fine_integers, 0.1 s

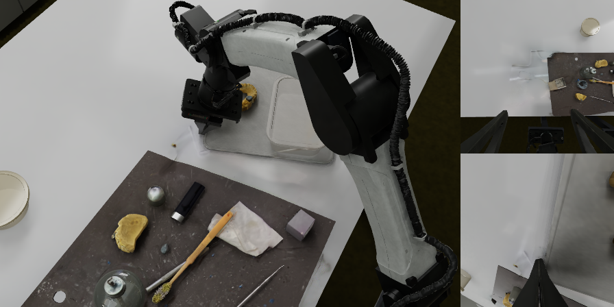R 444 -341 13, 20 16 -97, -86 -45 -25, 1. L 270 271 314, 47 2 -88, 4 -100 0, 94. Camera 119 76 776, 28 -44 -85, -84 -53 0
44370,-34138,1273,-24815,14939,-1332,73,27049,27057,31356,-30387,-535,-7635,9400

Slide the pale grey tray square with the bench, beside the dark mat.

41603,-34666,489,-25487,14767,-799,136,27041,27050,31369,-30387,-531,-7640,9400
